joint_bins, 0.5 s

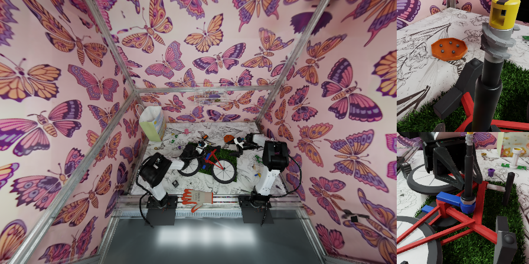R joints -4 114 75 -71 -74 -111, 326 -172 148, -1 97 -23, 100 1 0, 93. L joints -35 101 37 46 24 6, 329 -7 128, 49 -83 -26, -85 -52 3, 35. Camera -116 49 883, 64 1 -77, 0 -100 -2

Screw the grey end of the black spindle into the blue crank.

128 128 128 128 128 128 255 127 127 127 128 126 127 96
